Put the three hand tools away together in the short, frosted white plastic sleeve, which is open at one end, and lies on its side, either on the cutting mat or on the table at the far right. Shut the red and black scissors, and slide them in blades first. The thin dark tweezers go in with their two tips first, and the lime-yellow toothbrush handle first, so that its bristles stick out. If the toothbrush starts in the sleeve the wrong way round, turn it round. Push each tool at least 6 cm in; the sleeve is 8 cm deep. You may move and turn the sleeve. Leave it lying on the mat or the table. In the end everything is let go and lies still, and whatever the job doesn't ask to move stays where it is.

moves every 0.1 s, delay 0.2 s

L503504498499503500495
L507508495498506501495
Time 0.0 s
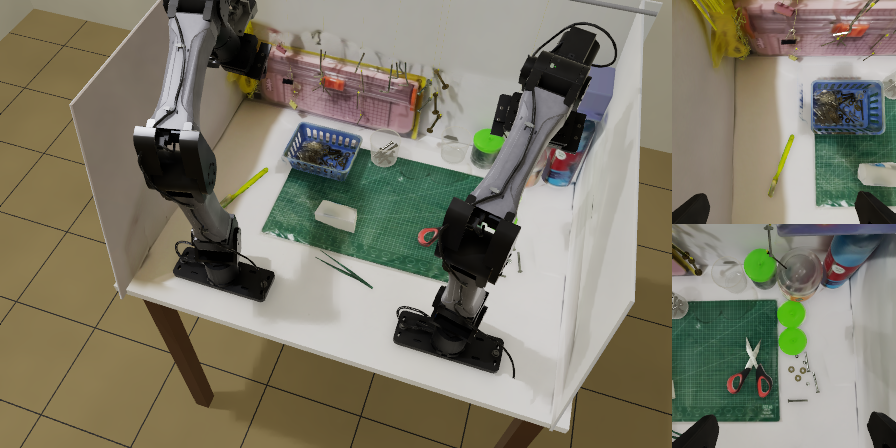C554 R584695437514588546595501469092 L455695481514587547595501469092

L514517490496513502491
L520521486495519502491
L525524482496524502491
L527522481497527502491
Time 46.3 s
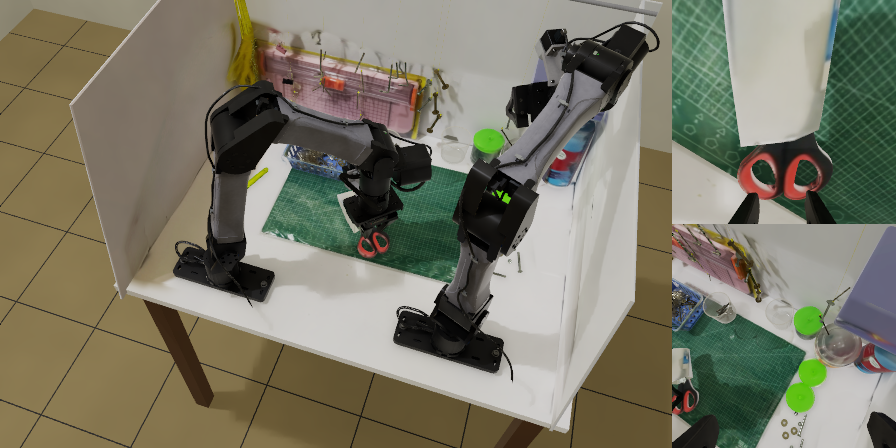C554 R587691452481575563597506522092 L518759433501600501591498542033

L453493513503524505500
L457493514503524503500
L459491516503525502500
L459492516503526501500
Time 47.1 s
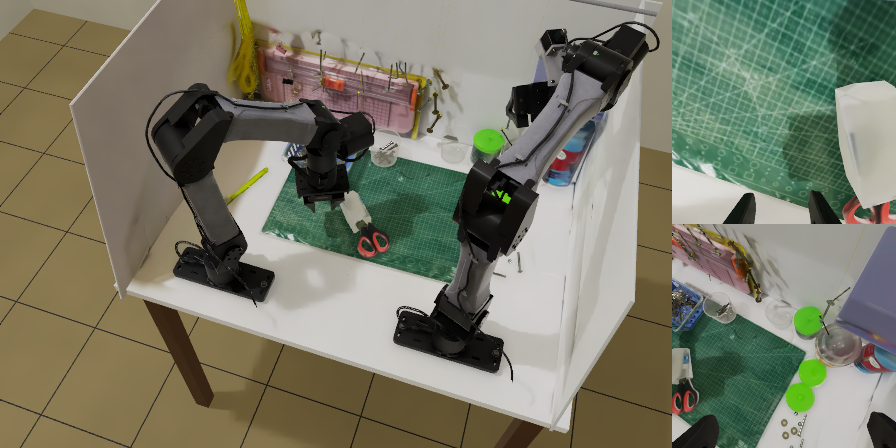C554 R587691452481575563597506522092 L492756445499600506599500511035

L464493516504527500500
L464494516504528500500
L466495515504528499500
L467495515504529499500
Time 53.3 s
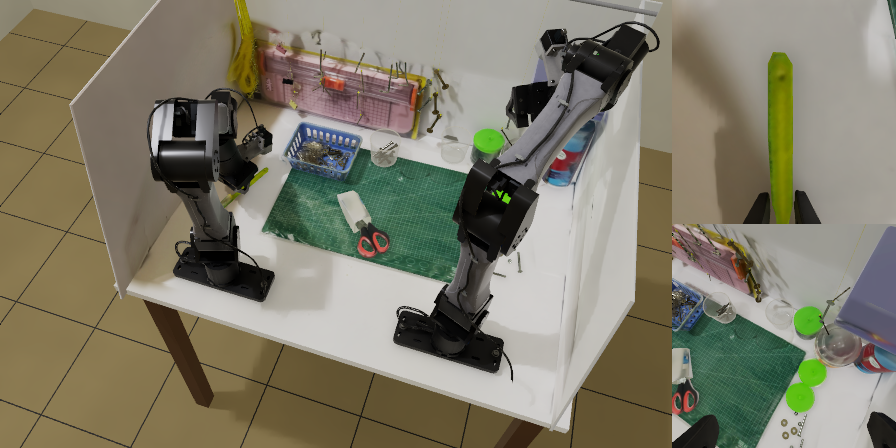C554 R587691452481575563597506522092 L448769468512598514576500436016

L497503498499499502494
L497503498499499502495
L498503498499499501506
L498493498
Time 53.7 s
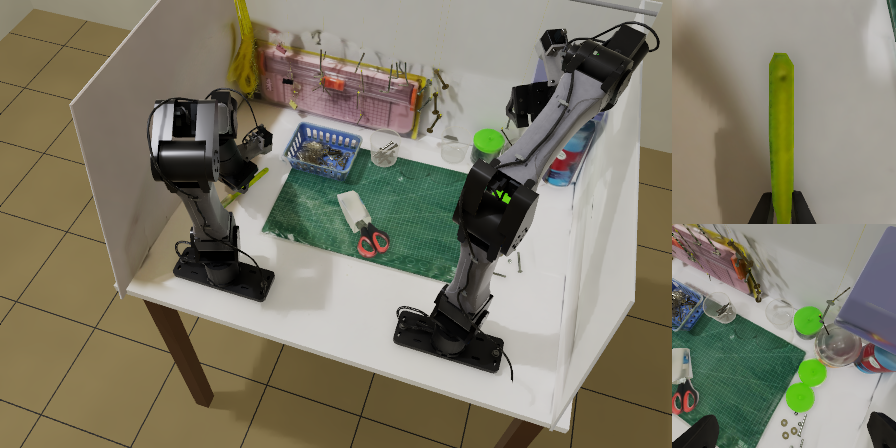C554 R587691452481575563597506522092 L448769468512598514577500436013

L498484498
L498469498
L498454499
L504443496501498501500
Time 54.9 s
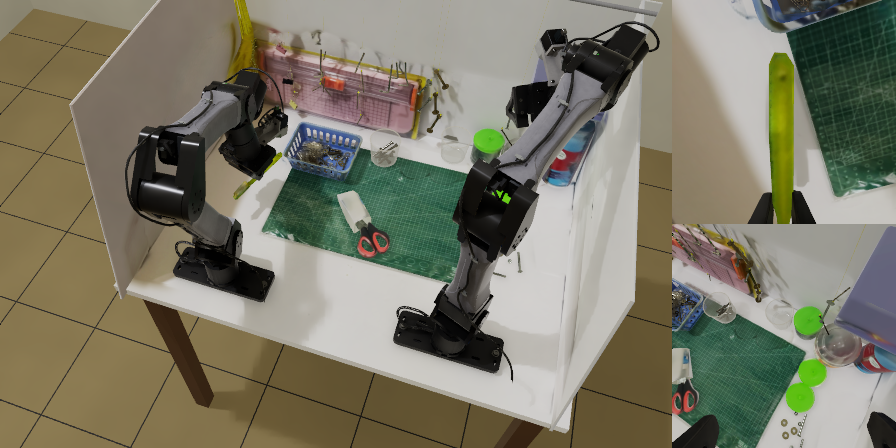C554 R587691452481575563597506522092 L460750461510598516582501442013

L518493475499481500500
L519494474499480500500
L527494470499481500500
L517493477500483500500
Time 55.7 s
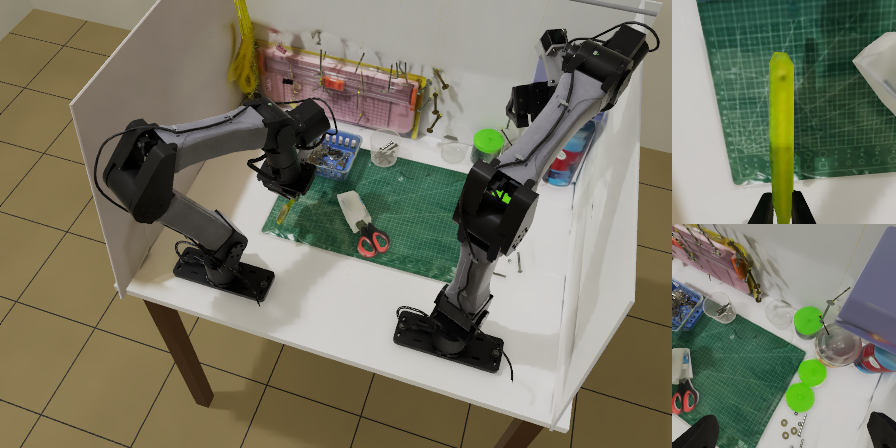C554 R587691452481575563597506522092 L480750445507598516593499462013

L522486486502481498500
L526485485503481498500
L533486479502482499500
L524486485502485499500
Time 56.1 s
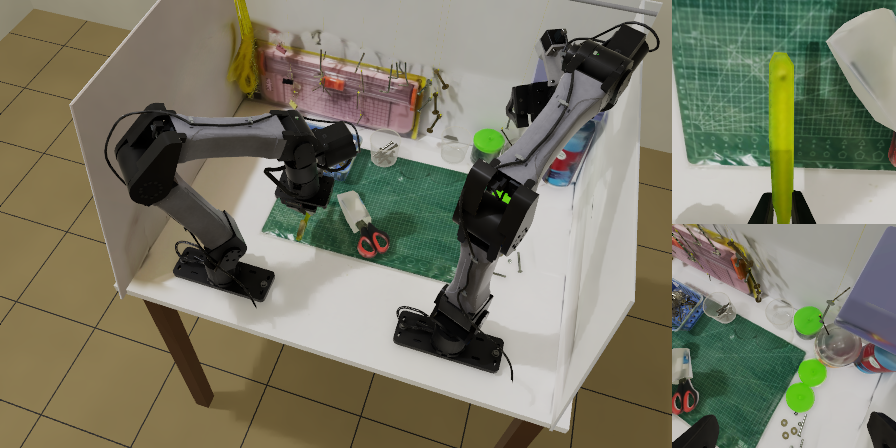C554 R587691452481575563597506522092 L488751438504599515597500475013

L523486486502483499500
L525486484502483499500
L532487479502483500500
L523487484502486500500
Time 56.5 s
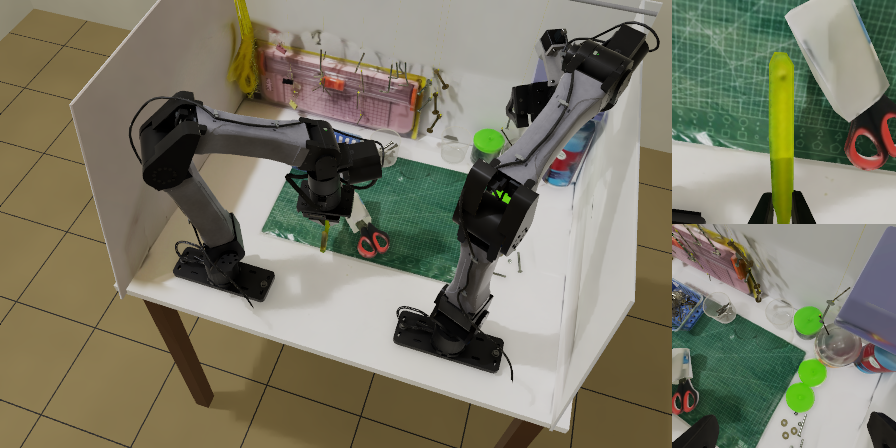C554 R587691452481575563597506522092 L498751431502599516599500487013

L521487485502485500500
L522487483502484500500
L529487478502484501500
L520488484502487501500
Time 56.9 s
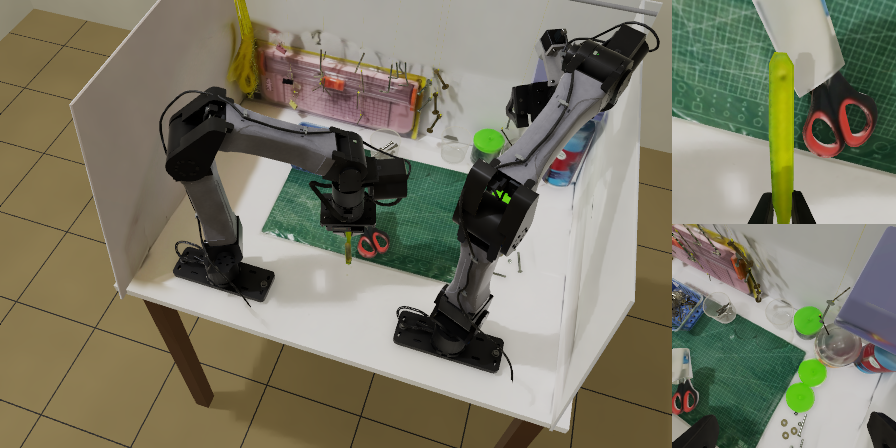C554 R587691452481575563597506522092 L508751424501599516600499499013

L517495486502487501500
L515501486502487502500
L513500488502490502500
L509505494502493502500
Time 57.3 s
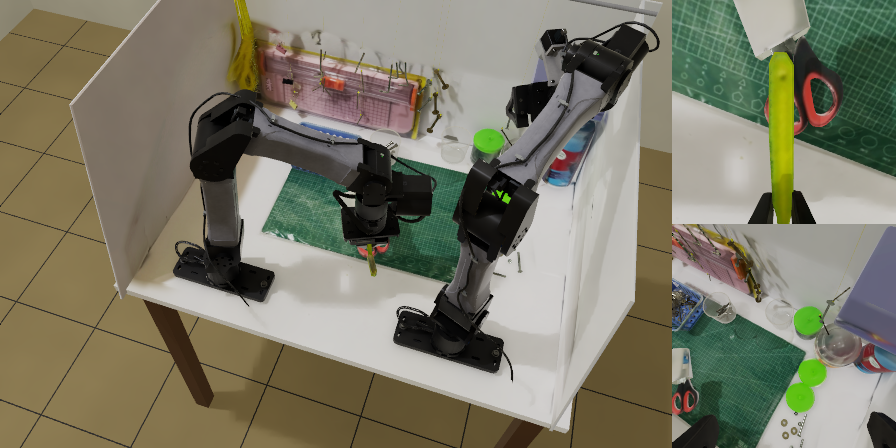C554 R587691452481575563597506522092 L517752418500599516599498512013

L504507500502495500500
L505507501502497499500
L503510502
L500511503
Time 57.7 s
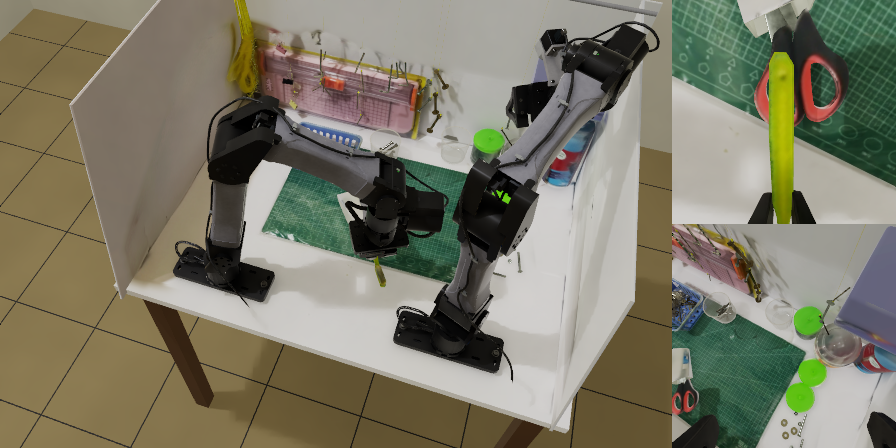C554 R587691452481575563597506522092 L520756415496599516598501518013

L499510503
L499508503
L499506503
L499505503
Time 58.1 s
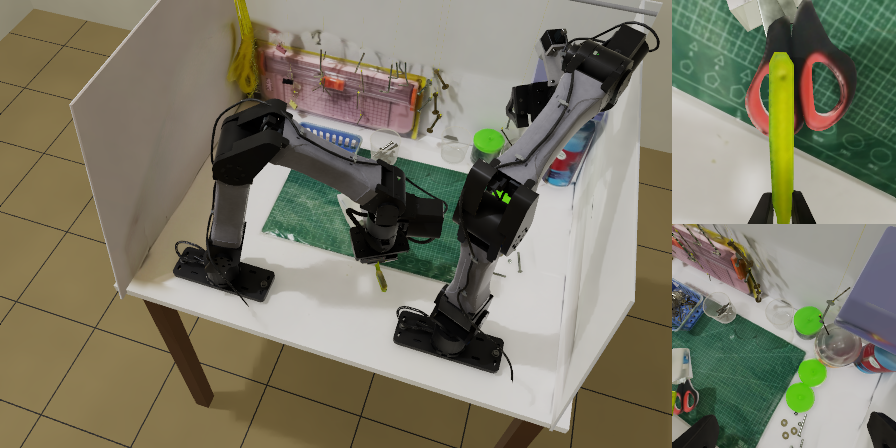C554 R587691452481575563597506522092 L520761415497599516598500519013

L499505503
L499505503
L498503503
L498500503
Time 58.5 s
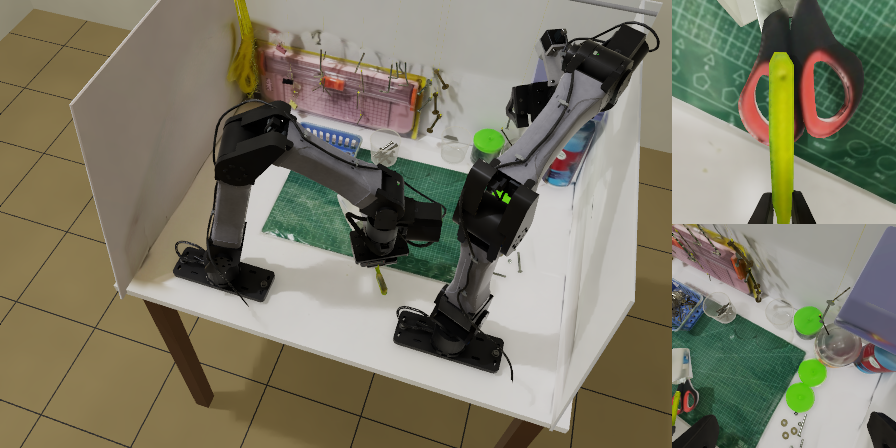C554 R587691452481575563597506522092 L521764415498599516598499519013

L498498503
L498497503
L497497503
L497497503
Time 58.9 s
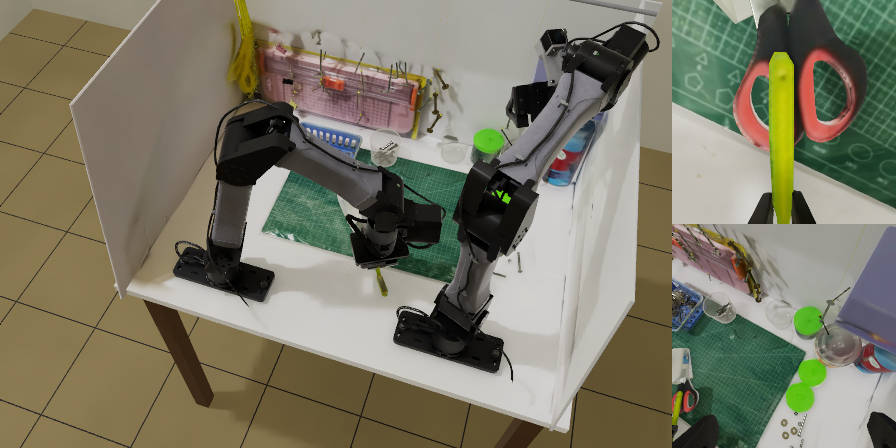C554 R587691452481575563597506522092 L521765415498599516598499519013

L497497503
L497497502
L497497501
L497497501
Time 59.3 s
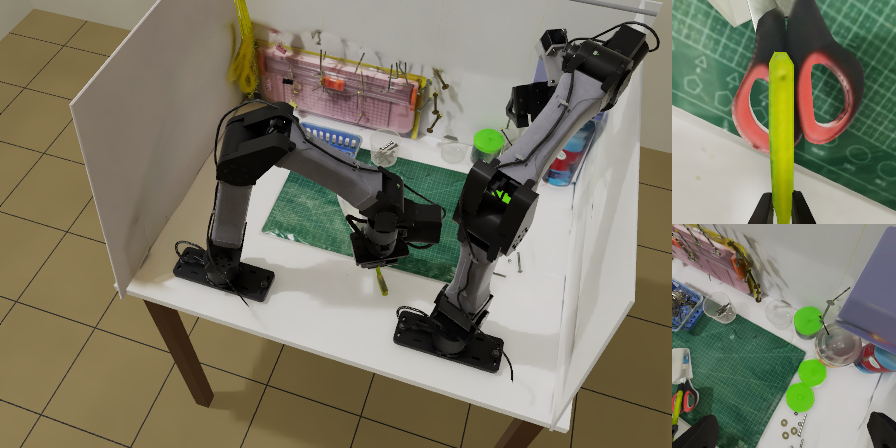C554 R587691452481575563597506522092 L521765416498599516598498519013

L498497500
L499497500
L501497499
L502498500
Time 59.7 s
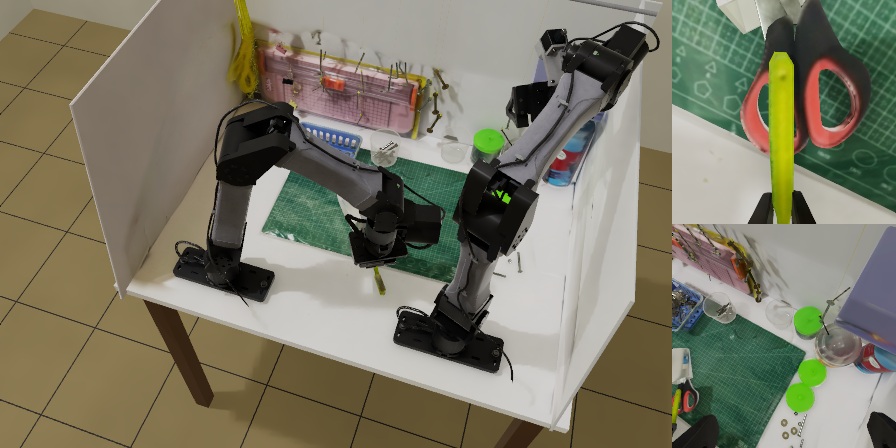C554 R587691452481575563597506522092 L520765416496598518598500519013

L502499500
hold
hold
L501499505500499500500
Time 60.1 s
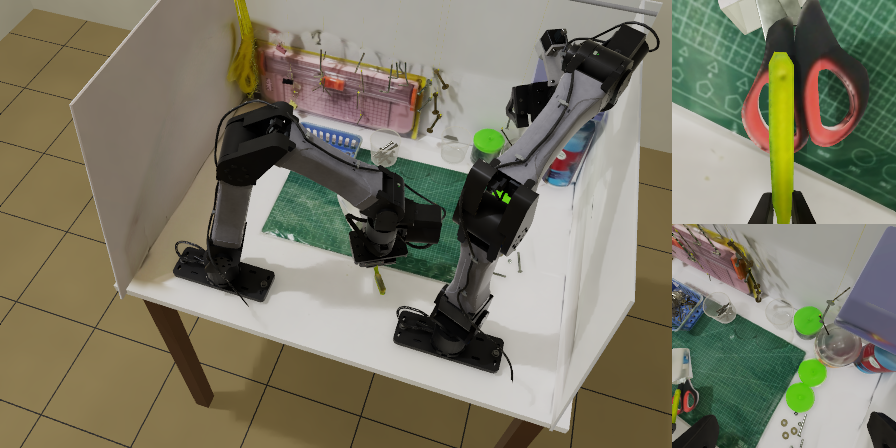C554 R587691452481575563597506522092 L520764416496598518598500519013

L500498509500498500500
L500498513500497500500
L498499518500495500500
L497499521500494500500
L496499521500494500500
L496499523500493500500
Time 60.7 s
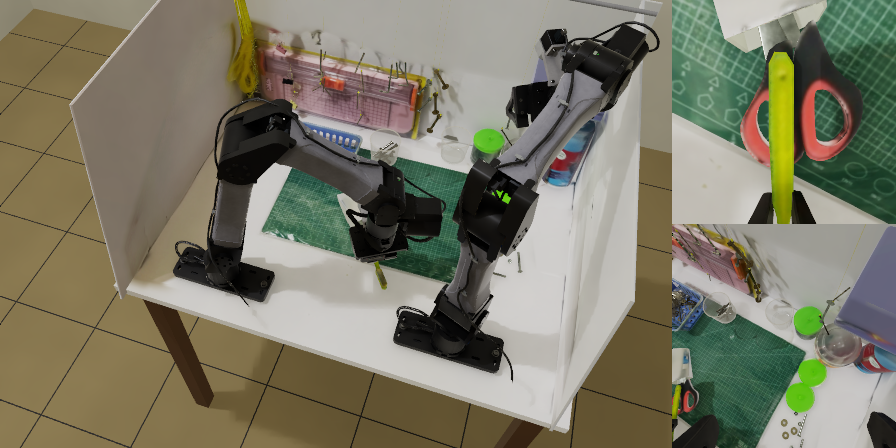C554 R587691452481575563597506522092 L520764420496598517597500524013

L495499525500493500500
L494499526500493500500
L494499524500494500500
L495499518500496500500
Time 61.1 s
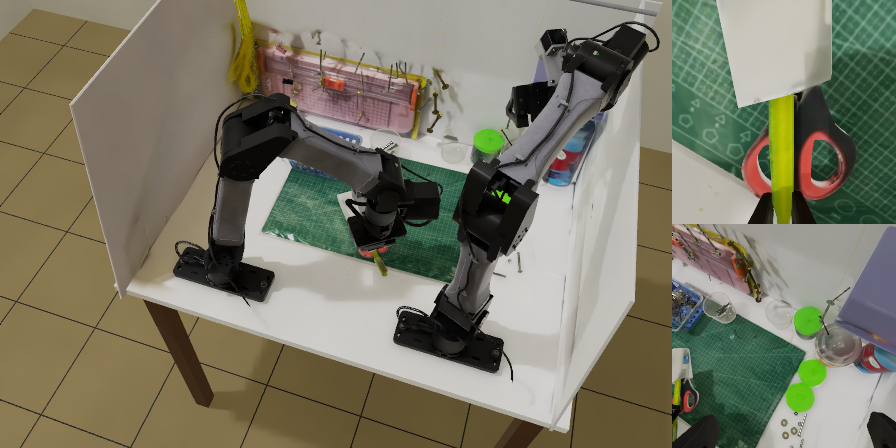C554 R587691452481575563597506522092 L519764427494598517594500533013

L496499515500497500500
L496499513500498500500
L496499513500498500500
L496499511
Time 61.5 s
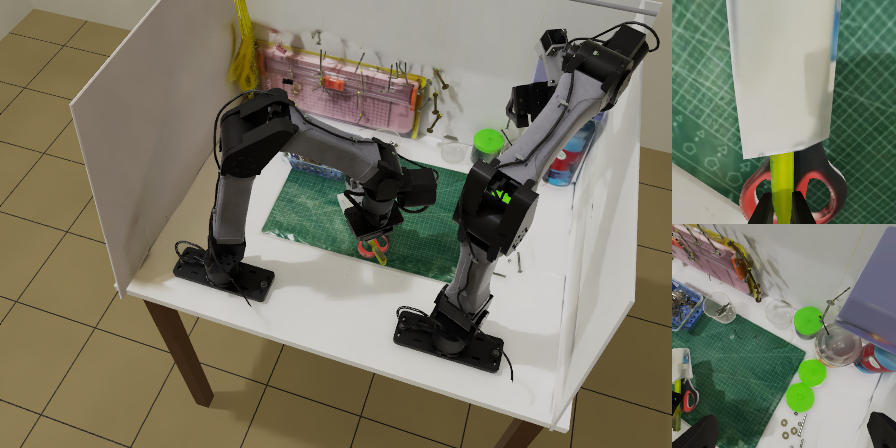C554 R587691452481575563597506522092 L518764432493598516592500539013

L497499510500499500500
L497499510500499500500
L496499511500498500500
L497499510
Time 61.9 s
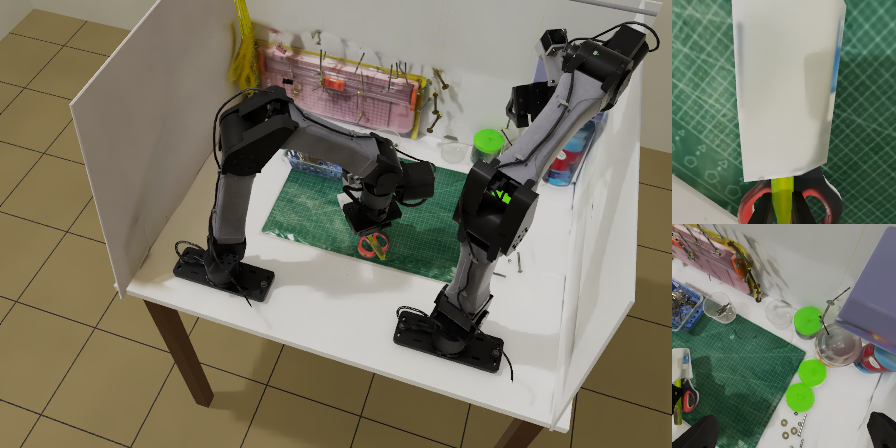C554 R587691452481575563597506522092 L517764435492598516591500542013

L498499507
L499499504
L499499503
L499499503
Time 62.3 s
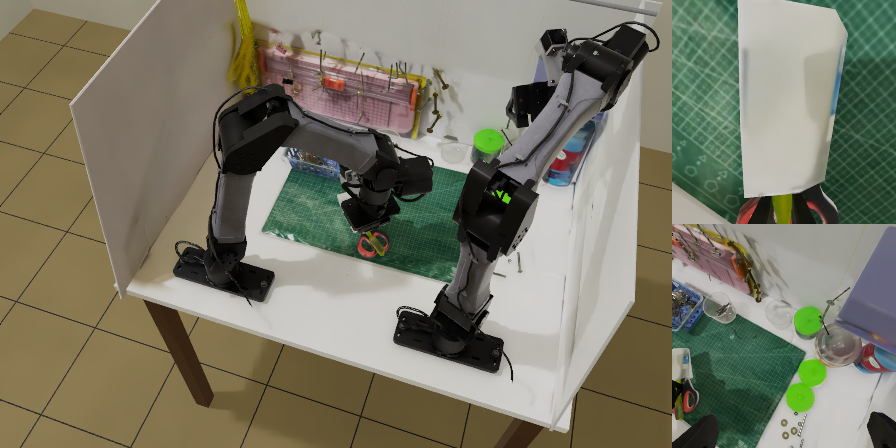C554 R587691452481575563597506522092 L516764437492598516589500545013

L499499503
hold
hold
hold
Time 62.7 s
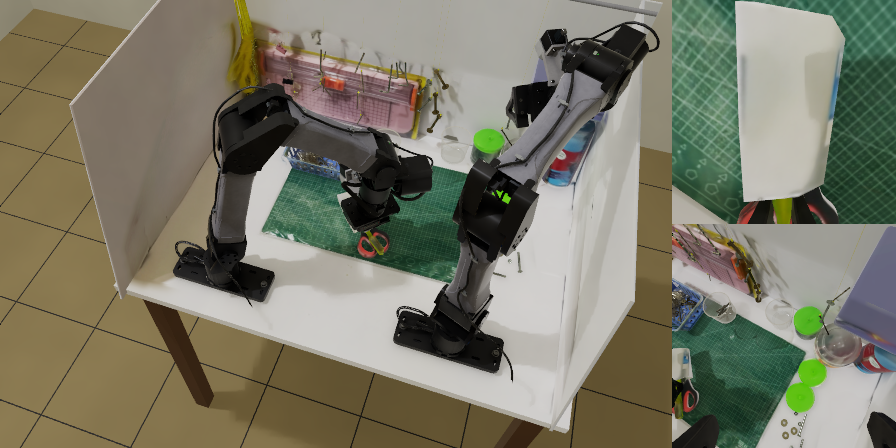C554 R587691452481575563597506522092 L516764438492598516590500544013

hold
L500499500500499500514
L500499500500499500512
L500499500500499500507
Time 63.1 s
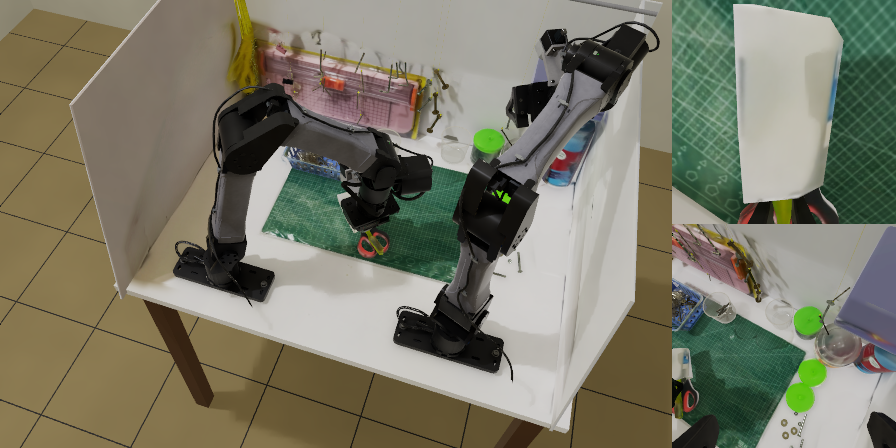C554 R587691452481575563597506522092 L516764438492598516590501543013

hold
hold
hold
L500492500
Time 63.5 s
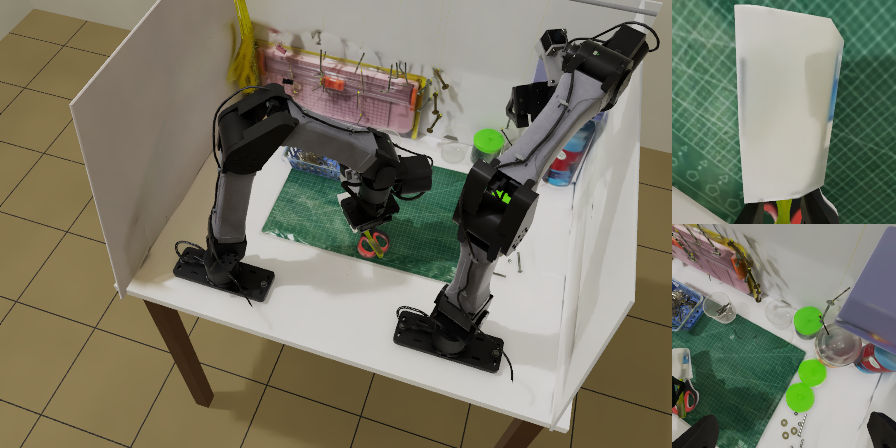C554 R587691452481575563597506522092 L516764438492598516590501543025

L500484500
L507472501499503501540
L512463501498507503540
L518461502496512506525
L518467501495516511506
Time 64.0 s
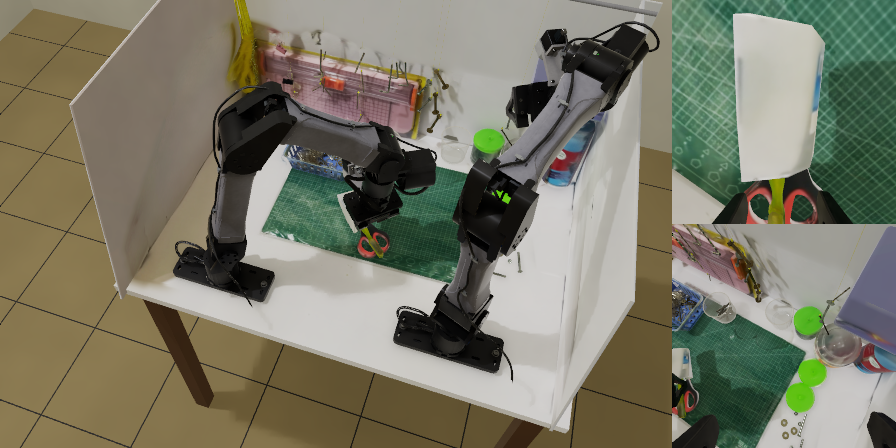C554 R587691452481575563597506522092 L518758439492598516590500543054

L509483499494515514500
L500494496494513515500
L491501494495508512500
L491504494496505509500
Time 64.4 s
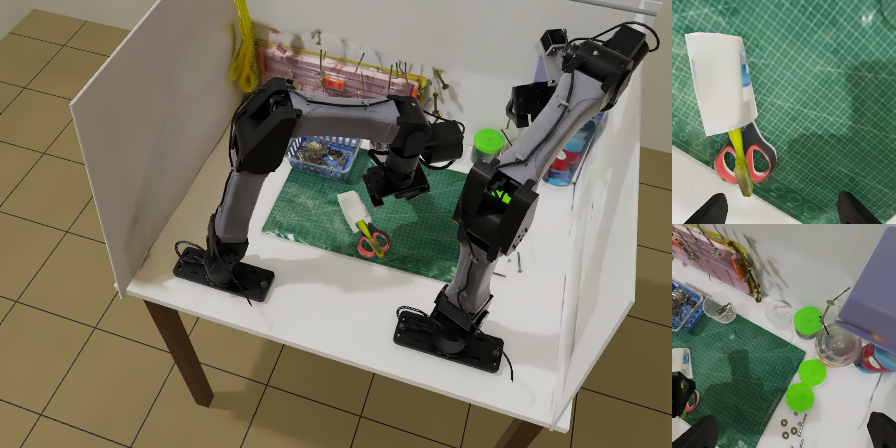C554 R587691452481575563597506522092 L528746441494598516594500533070

L492506495497503506500
L496507496497503505500
L499507496498502503500
L500507496498502503500
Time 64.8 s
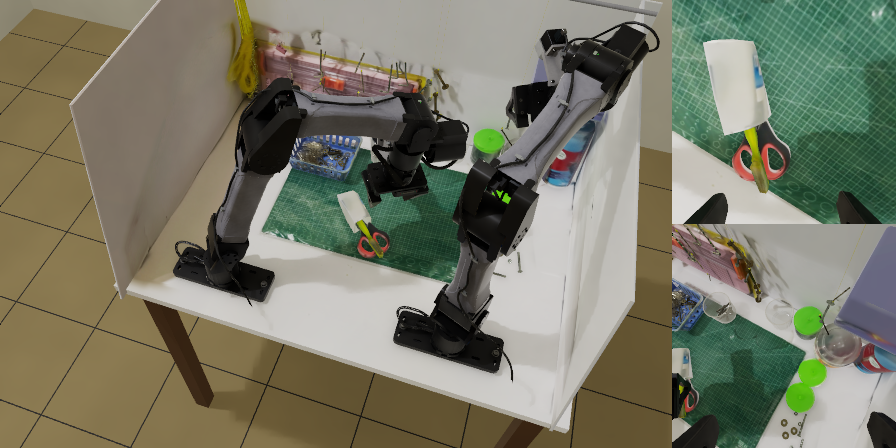C554 R587691452481575563597506522092 L526744440487598515596509528070

L500506497498501502500
L500504497
L500502497
L500501497
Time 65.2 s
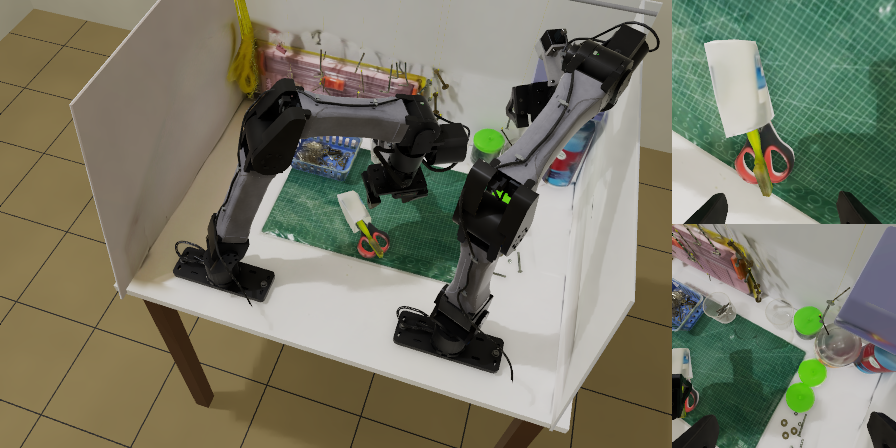C554 R587691452481575563597506522092 L526746440484598514596511527070

L500501497
L500501498
hold
hold
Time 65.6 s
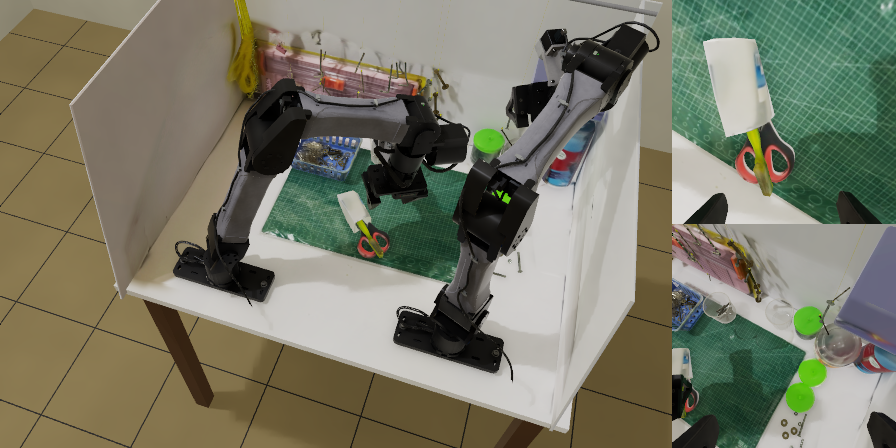C554 R587691452481575563597506522092 L526746440484598513596512527070

hold
hold
hold
hold
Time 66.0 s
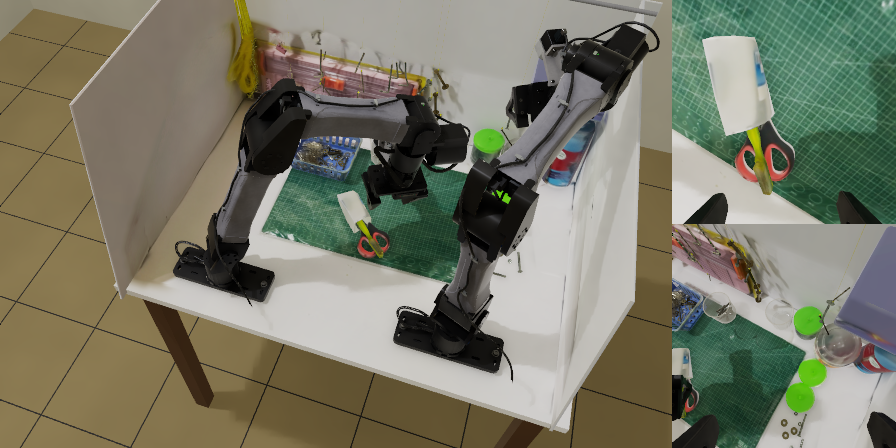C554 R587691452481575563597506522092 L526746440485598513596512527070

hold
hold
hold
hold
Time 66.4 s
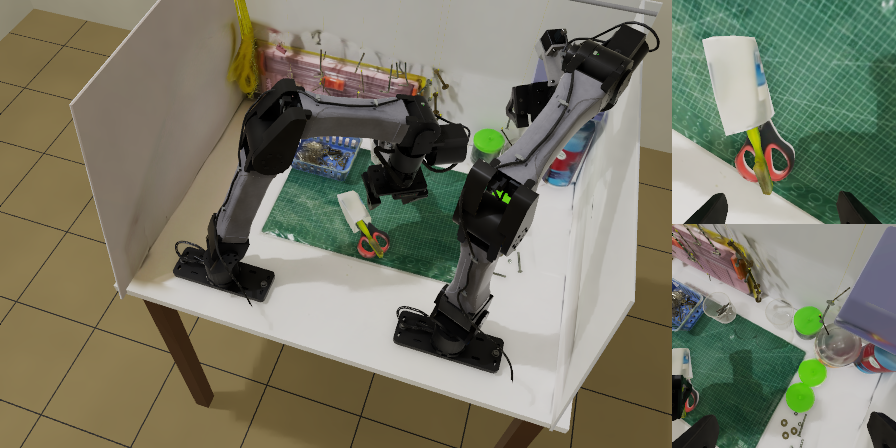C554 R587691452481575563597506522092 L526746440485598513596512527070

hold
hold
hold
hold
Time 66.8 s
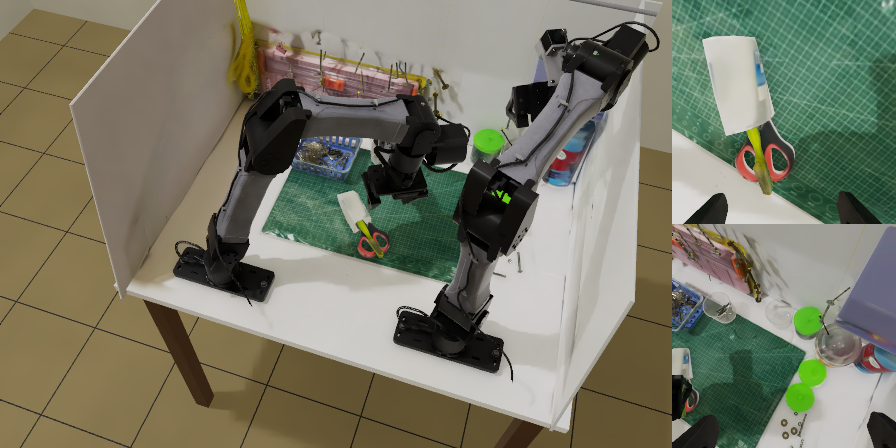C554 R587691452481575563597506522092 L526746440485598513596512527070

done
